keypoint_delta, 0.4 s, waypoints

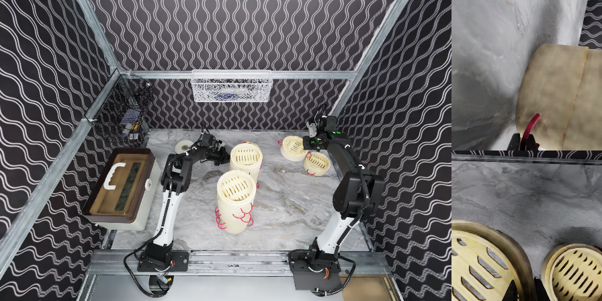R 412 723 610, -2 81 58, 100 1 2, 15. L 37 870 617, 88 47 7, 47 -88 7, 7. Camera 895, 0 79 62, 100 0 0

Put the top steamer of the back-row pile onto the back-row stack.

R361442519482490504450489513 L500500500498504500502496501
